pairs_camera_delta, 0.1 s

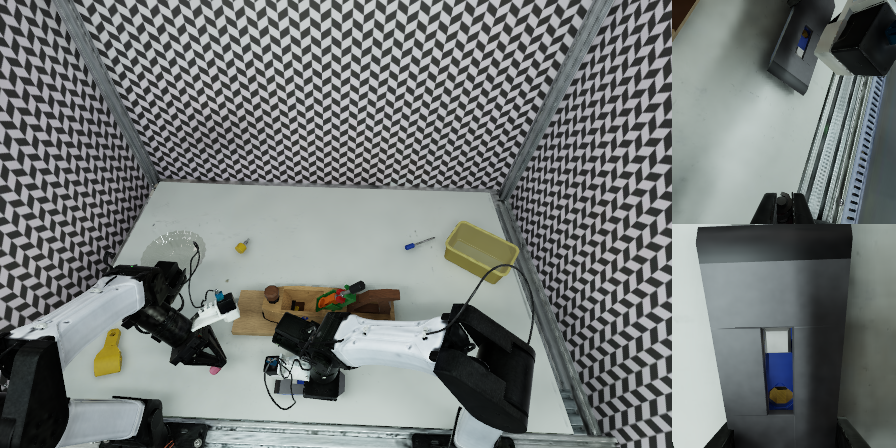R -35 337 755, -12 63 77, 6 -77 64, 52. L -236 274 714, 64 67 39, 32 23 -92, 10. Camera 817, 1 -65 -76

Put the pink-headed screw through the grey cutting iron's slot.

R: position x=+2 y=+2 z=-2 rotation rx=-1.1 ry=+0.0 rz=-0.6 grip=-40 | L: position x=+0 y=+0 z=+0 grip=-10
